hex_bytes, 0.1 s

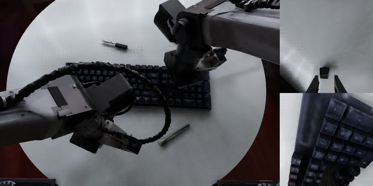R 107 508 241, 0 100 -1, 31 -1 -95, 0. L -103 519 95, 0 100 0, -40 0 -92, 27. Camera 549, 0 93 38, 100 0 0

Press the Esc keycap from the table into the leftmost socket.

8067FB800800800800FFF800800800800800800B48
